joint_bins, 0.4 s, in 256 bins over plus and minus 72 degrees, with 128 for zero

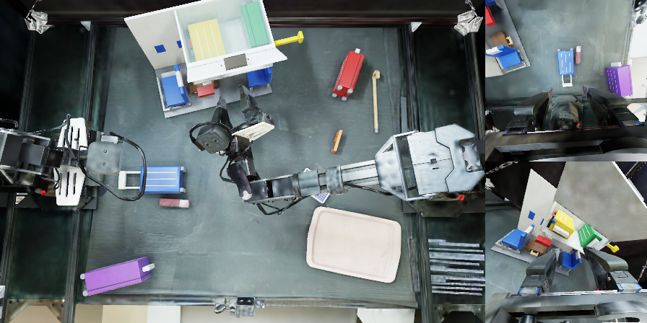R joints 7 31 0 -87 83 87, 149 34 179, 97 22 -11, 24 -78 57, 50. L joints -10 -42 40 4 75 -12, -17 278 205, 1 -30 -95, -100 -1 0, 62. Camera -112 0 867, 17 1 -99, 1 -100 -1

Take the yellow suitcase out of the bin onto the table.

129 130 122 131 127 164 233 128 128 128 128 128 128 253
